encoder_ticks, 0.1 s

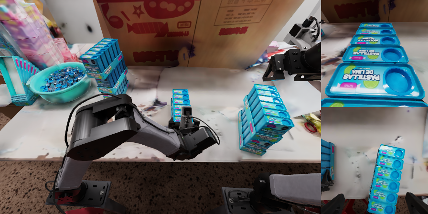R joints -12 76 100 -84 -5 -11, 277 -350 314, 49 0 -87, 0 -100 0, 92. L joints -72 124 71 4 -69 -46, 293 -68 69, 96 6 -27, 5 -100 -4, 81. Camera -81 -3 564, 67 5 -74, 5 -100 -3
1907,2916,3185,1091,1988,1926,92,1229,3464,2852,2097,1268,1527,81

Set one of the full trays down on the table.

1907,2916,3185,1091,1988,1926,92,1225,3486,2865,2095,1287,1496,62
